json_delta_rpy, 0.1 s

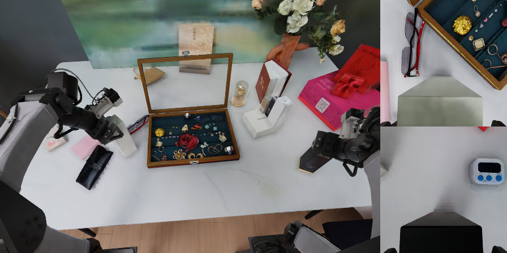R 250 -447 160, 49 -25 -83, -46 -89 0, 84. L 373 244 177, 34 -35 -87, -71 -71 1, 85. Camera -13 0 696, 58 -3 -82, -7 -100 -2

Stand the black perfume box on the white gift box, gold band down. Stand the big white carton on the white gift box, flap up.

{"right": {"grip": 0.92}, "left": {"grip": 0.94}}
